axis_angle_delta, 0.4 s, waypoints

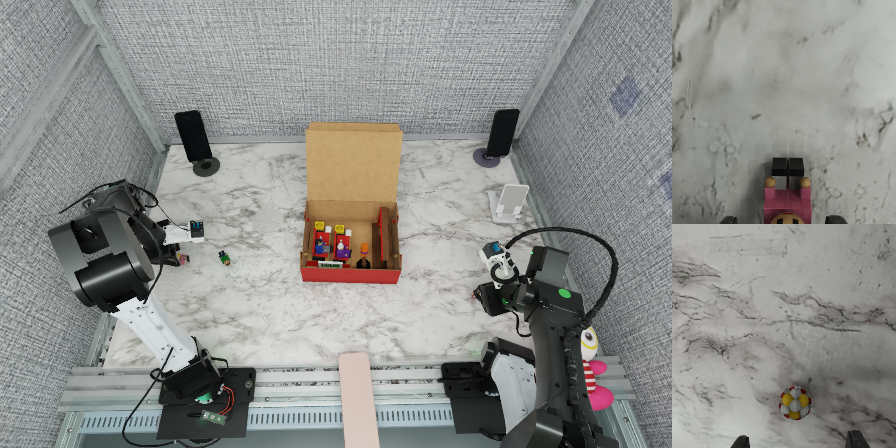R 178 -323 70, 49 12 -86, 25 -97 0, 41. L 311 435 32, 4 -17 -99, -97 -23 0, 39. Camera -144 30 856, 55 -1 -84, -2 -100 0

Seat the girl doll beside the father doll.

right gripper: 4.1
left position: -0.2 -0.3 -0.6; gripper: 3.1
